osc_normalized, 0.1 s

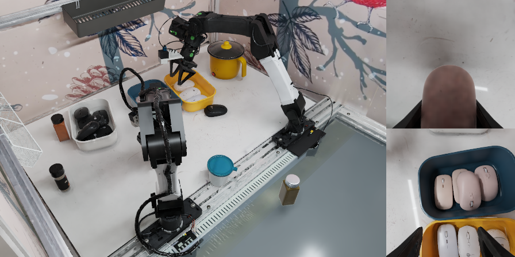R 424 -67 152, 6 52 -85, 96 -25 -9, 74. L 231 191 85, 23 5 -97, 15 -99 -1, 59. Camera -421 578 859, 55 -48 -68, -66 -75 -1

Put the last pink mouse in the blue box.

[-0.099, -0.147, -0.014, -0.046, 0.060, -0.187, -0.59, 0.091, -0.077, 0.029, -0.004, 0.014, -0.219, 0.07]
